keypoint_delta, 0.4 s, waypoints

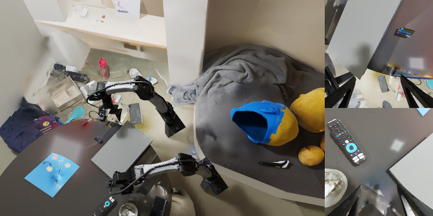R -228 1746 383, -45 89 -2, -21 -9 97, 73. L -309 1741 789, 12 85 -51, -96 24 17, 92. Camera 1821, 0 90 44, 100 0 0

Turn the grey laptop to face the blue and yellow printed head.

R471519574571532525460480493 L553511418541531623499524532
